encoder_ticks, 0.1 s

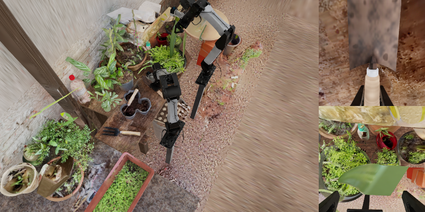R joints -12 76 97 -84 -7 -11, 273 -307 314, 47 3 -88, 2 -100 -2, 95. L joints -46 106 62 -37 -6 -26, 258 30 19, 19 -5 -98, -34 -94 -2, 24. Camera -176 762 1361, 23 -41 -88, -87 -49 0
1916,2909,3148,1097,1974,1919,95,1526,3253,2759,1625,1984,1755,24

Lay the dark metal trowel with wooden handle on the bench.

1916,2909,3148,1097,1974,1919,95,1534,3259,2754,1656,1987,1765,42
